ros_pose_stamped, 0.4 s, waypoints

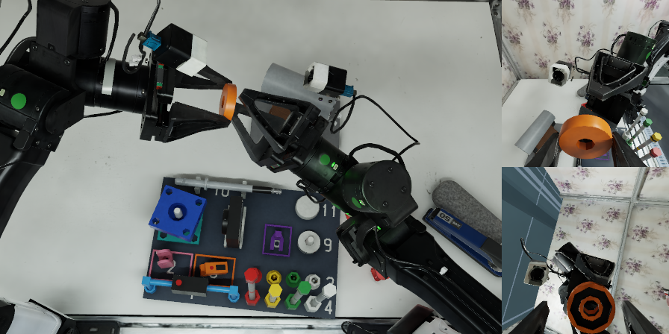R 263 -16 420, 49 80 35, 23 27 -94, 68. L 267 12 421, -2 -96 -29, -100 1 3, 46. Camera -23 -23 990, 34 0 -94, 1 -100 1
right_pose: {position: {x: 0.2635, y: -0.0158, z: 0.4198}, orientation: {x: -0.554, y: 0.137, z: -0.246, w: 0.784}}
right_gripper: {position: 0.0675}
left_pose: {position: {x: 0.2672, y: 0.0125, z: 0.4212}, orientation: {x: 0.572, y: -0.563, z: 0.411, w: 0.433}}
left_gripper: {position: 0.0460}

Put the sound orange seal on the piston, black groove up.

right_pose: {position: {x: 0.2665, y: -0.0100, z: 0.4167}, orientation: {x: -0.564, y: 0.139, z: -0.245, w: 0.776}}
right_gripper: {position: 0.0683}
left_pose: {position: {x: 0.2670, y: 0.0124, z: 0.4213}, orientation: {x: 0.572, y: -0.563, z: 0.411, w: 0.434}}
left_gripper: {position: 0.0000}
